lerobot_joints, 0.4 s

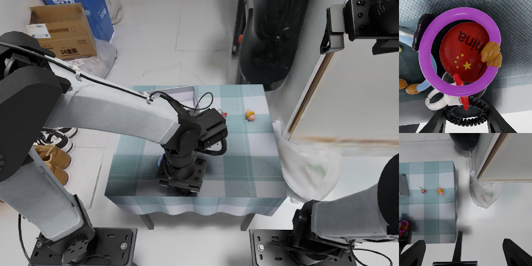R joints -14 77 99 -85 -5 -12, 271 -283 321, 46 -2 -89, -1 -100 1, 92. L joints -54 95 47 -43 0 -44, 145 26 13, -1 0 -100, -18 -98 0, 48. Camera -107 -19 571, 60 1 -80, 1 -100 0
{"right_j1.pos": -13.8, "right_j2.pos": 77.2, "right_j3.pos": 98.6, "right_j4.pos": -84.9, "right_j5.pos": -5.3, "right_j6.pos": -12.1, "right_grip.pos": 100, "left_j1.pos": -54.2, "left_j2.pos": 95.3, "left_j3.pos": 47.4, "left_j4.pos": -42.5, "left_j5.pos": 0.4, "left_j6.pos": -43.8, "left_grip.pos": 52}

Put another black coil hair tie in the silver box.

{"right_j1.pos": -13.8, "right_j2.pos": 77.2, "right_j3.pos": 98.6, "right_j4.pos": -84.9, "right_j5.pos": -5.3, "right_j6.pos": -12.1, "right_grip.pos": 100, "left_j1.pos": -54.3, "left_j2.pos": 94.8, "left_j3.pos": 47.5, "left_j4.pos": -43.2, "left_j5.pos": 0.1, "left_j6.pos": -43.9, "left_grip.pos": 47}
